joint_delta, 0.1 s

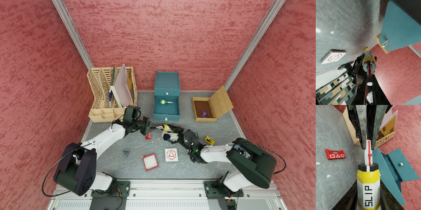R joints 45 95 27 55 4 -50, 309 -13 117, 73 64 -23, 55 -34 76, 38. L joints -20 86 52 -12 50 -97, 297 59 157, 14 -87 -47, 77 -20 61, 13. Camera -47 59 799, 63 -1 -78, 0 -100 1

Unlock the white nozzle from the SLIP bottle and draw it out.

R500496503499489500462 L509484497479508528487
